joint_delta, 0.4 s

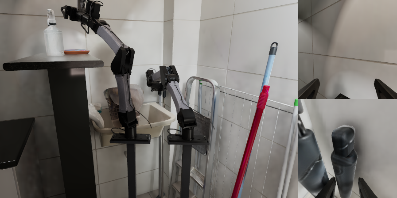R joints 23 140 119 -17 53 25, 615 -39 141, 74 -56 -38, -56 -82 11, 38. L joints 58 95 135 -18 0 0, 228 509 670, 50 78 37, 85 -53 -1, 92. Camera -948 10 476, 96 4 -26, 5 -100 0

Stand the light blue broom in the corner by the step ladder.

R500493499501502500499 L500500500500500500501
